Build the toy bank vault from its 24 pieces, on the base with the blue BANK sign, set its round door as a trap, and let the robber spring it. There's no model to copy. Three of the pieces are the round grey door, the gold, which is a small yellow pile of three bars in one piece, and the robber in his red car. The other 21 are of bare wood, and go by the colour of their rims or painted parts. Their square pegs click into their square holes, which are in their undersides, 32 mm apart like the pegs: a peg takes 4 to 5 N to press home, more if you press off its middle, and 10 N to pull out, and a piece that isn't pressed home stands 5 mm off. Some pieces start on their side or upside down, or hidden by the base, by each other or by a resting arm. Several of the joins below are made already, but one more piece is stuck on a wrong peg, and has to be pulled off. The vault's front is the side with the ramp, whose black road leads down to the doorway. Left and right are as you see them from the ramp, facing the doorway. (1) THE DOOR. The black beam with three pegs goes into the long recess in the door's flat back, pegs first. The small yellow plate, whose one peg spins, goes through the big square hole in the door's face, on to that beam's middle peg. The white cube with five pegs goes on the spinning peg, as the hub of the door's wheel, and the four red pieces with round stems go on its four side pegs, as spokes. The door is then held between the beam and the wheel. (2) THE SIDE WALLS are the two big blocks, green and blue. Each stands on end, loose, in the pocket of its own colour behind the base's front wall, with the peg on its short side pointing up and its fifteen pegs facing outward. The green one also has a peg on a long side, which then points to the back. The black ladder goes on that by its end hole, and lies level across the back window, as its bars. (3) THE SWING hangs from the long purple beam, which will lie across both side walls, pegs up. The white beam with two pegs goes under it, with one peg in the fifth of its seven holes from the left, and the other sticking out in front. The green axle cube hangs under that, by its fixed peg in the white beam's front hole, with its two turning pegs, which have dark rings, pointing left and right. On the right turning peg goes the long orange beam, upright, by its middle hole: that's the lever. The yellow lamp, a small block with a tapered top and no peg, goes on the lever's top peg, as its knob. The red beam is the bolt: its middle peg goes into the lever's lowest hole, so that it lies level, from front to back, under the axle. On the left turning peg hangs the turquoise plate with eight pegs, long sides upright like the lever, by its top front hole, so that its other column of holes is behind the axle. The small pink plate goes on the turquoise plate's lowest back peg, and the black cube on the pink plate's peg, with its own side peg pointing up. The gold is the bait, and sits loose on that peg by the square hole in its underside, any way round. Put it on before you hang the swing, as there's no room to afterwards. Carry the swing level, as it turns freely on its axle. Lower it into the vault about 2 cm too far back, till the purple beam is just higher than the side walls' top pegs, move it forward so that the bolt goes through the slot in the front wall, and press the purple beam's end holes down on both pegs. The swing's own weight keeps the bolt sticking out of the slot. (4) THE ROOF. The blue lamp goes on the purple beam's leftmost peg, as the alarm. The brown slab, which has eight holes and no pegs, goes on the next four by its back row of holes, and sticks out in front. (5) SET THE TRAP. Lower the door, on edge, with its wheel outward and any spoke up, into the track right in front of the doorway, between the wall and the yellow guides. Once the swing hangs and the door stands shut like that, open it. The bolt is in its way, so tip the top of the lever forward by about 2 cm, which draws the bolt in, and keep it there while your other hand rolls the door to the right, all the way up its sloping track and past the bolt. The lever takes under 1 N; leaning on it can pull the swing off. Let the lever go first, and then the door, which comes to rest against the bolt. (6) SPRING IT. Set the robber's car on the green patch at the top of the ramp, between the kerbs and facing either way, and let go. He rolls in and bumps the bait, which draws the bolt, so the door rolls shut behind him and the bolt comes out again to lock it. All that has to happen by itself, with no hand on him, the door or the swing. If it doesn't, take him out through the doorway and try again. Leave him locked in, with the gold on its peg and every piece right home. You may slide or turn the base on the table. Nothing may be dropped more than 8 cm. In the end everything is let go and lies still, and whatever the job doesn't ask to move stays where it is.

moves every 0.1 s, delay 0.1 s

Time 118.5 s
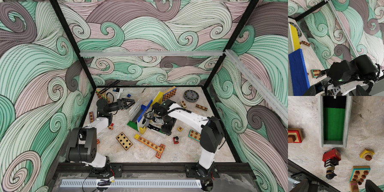C550 R547692334524597493546495589076 L485649361597491524503411455052

R540492531506493497500
R539493531505494498500
R539494532504494498500
R539494532503495498500
R538495534502495499500
